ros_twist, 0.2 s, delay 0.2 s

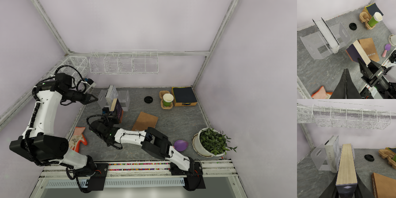R 324 177 203, 99 -5 -11, -5 -100 4, 27. L 356 275 293, 40 -50 -77, -57 -79 22, 0. Camera -50 -64 793, 63 0 -78, -1 -100 -1

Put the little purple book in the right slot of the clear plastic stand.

right_twist: {linear: {x: 0.163, y: -0.013, z: 0.010}, angular: {x: 0.00, y: 0.01, z: -0.03}}
right_gripper: {position: 0.000}
left_twist: {linear: {x: 0.000, y: 0.000, z: 0.000}, angular: {x: 0.00, y: 0.00, z: 0.00}}
left_gripper: {position: 0.000}
